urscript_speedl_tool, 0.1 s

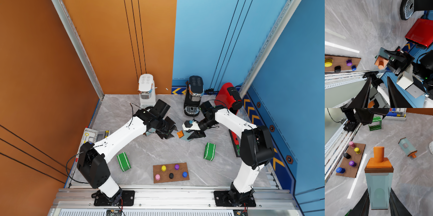R 147 749 421, -70 70 -17, -23 0 97, 36. L 61 668 392, 60 79 13, 61 -56 56, 34. Camera 877, 0 76 64, 100 0 0

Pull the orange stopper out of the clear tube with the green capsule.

speedl(in_tool([-0.012, 0.003, 0.009, 0.00, 0.07, -0.01]), a=5) # right
rq_move(255) # right
speedl(in_tool([0.000, 0.000, 0.021, -0.03, -0.01, -0.04]), a=5) # left
rq_move(166) # left
